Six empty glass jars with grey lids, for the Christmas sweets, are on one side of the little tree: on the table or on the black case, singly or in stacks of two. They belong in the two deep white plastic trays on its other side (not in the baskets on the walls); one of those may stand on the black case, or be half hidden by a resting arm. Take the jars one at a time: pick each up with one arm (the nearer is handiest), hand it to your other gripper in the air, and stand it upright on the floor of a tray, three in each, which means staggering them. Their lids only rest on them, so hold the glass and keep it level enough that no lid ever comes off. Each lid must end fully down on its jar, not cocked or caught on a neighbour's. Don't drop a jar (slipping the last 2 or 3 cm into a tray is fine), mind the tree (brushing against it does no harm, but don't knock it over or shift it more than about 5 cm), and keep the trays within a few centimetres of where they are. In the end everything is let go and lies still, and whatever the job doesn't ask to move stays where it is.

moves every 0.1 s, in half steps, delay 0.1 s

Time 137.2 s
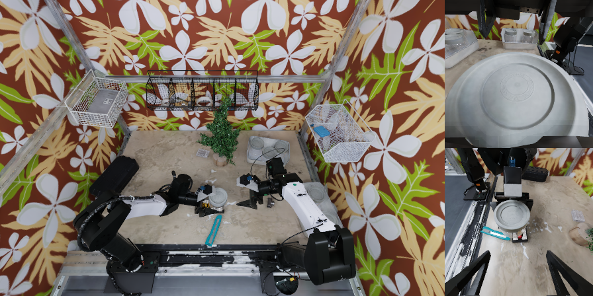C551 R518682335416554507506497600089 L497699333592538501503496400076

R486492480491494512500 L506478503508502493490
R486492480491494512500 L506478503508502493490
R486492480491492512500 L505478504507502491490
R485492479491492512500 L505478501507502491490
R485492479491492512500 L505478501507504491490
R485492479491492512500 L505478501506504494490
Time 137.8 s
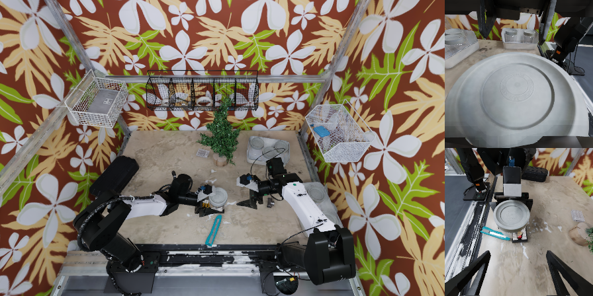C551 R518682335416554507506497600089 L497699333592538501503496400076

R486492480491492512500 L504480502506504494490
R485492479491492512500 L504480502506504494490
R486490480491494512500 L503480501506504494490
R488490479491494512500 L503482501506504494490
R489490481493494511500 L503482501506504494490
R489490481493494511500 L503482501506504494490
R489490481493494511500 L503482501506504494490
R487490482493494511500 L503482501506504494490
R487490482493494511500 L503482501506504494490
R488488484493494511500 L503482498504504495490
R491488484494496513500 L503484498504502495490
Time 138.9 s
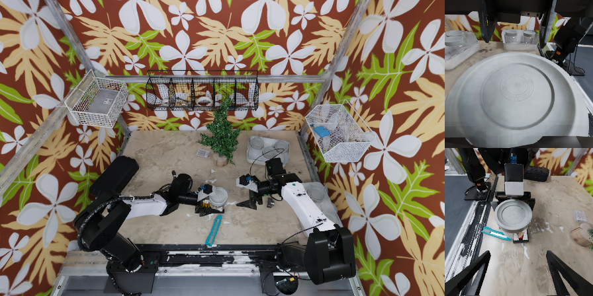C551 R517683335416554506505497600089 L498699333593538501502497400076

R491488484494496513500 L502486499
R491488484493496511500 L500488500
R490486487495496512500 L500488500
R490484487495496512500 L500488500
R490484487495496512500 L500488500
R490484487495496512500 L500488500
R491484489495496512500 L500488500
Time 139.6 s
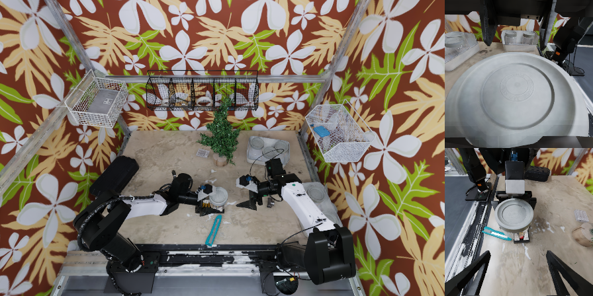C551 R517683334416553505505498600089 L498698333593537501502497400076

R490484487495496512500 L499490498
R491488489496496509500 L501492497
R494490490495496507500 L501494497
R494490490495496507500
R492490491495496507500
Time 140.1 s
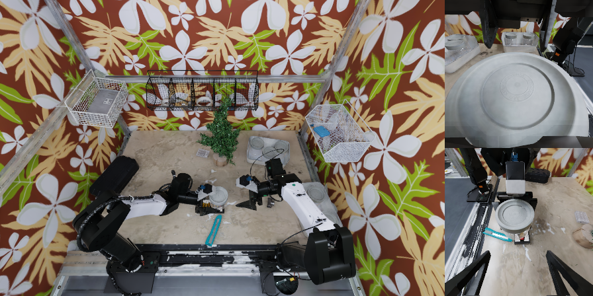C551 R517682334415552504505499600089 L498697334593536501502498400076

R493490492498498508500
R493490492498498508500
R493490492497496506500
R493488492498496508500
R493488492498496508500
R493488492498496508500
R494488494498496508500 L499504498
R480494493498496508500
R464502493498496508500
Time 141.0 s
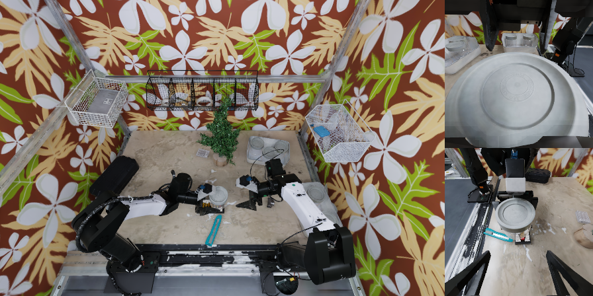C551 R516683334414552504504500600089 L498696334593536501502499400076

R448512494499496505500 L499504498
R442516499499498505500 L499504498
R457506509 L499504498
R463506517504504502500 L499504498
R466508517504504502500 L499504498
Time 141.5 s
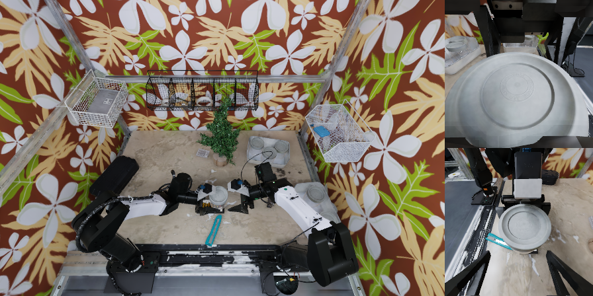C551 R508686331413550499500502600089 L498696334593536501502499400076

R468514512 L499504498
R470514513 L499504498
R475510512 L499504498
R478506513 L499504498
R481506511 L499504498
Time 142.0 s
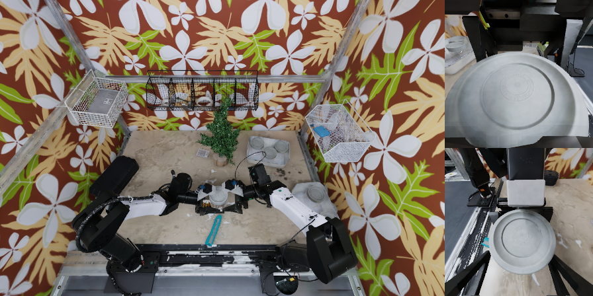C551 R502688332413550500500502600089 L498696334593536501502499400076

R483506510
R482508508
R481508507
R485506506
R491504508
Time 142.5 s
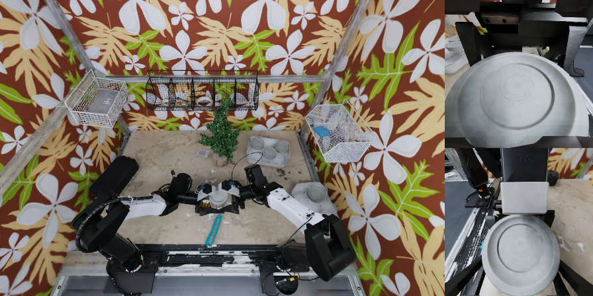C551 R499689332413550500501501600089 L498697333593536501502499400076

R495502507
R497502506
R496502505
R496502505
R496502505
R498502504
R498502504
R498502504
R498502504
R498502504
R498502504
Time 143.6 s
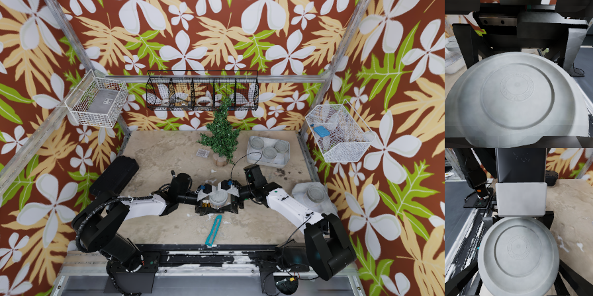C551 R499689332413550501502501600089 L498697333593536501502499400076

hold
hold
hold
hold
R500500500500500500471
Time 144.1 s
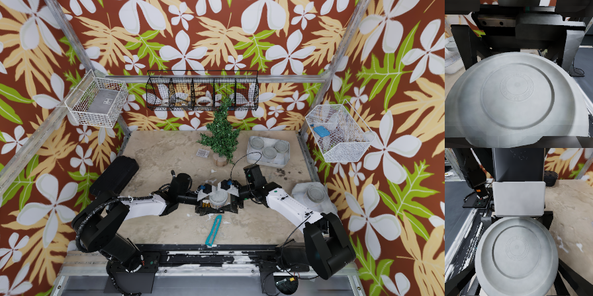C551 R498689333413549501502500600089 L498697333593536501502499400076

R500500500500500500471
R500500500500502500484 L499500498
R500500500500502500484
R501500502500502500484 L499500498500502500516
L498500501500502500516
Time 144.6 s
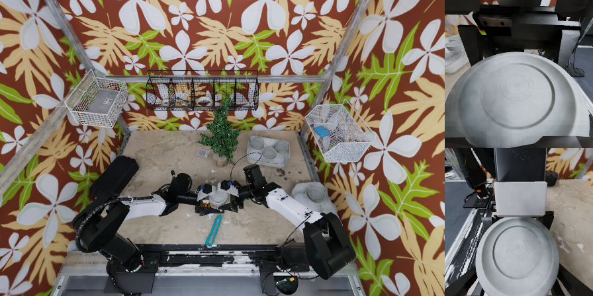C551 R498690333413549501502501600077 L498697333593536501502499400077

L498498501500502500513
R501496502
R528490500501504502490 L496500505
R556484500501506502490 L491502505
R562486499501522502490 L487502505
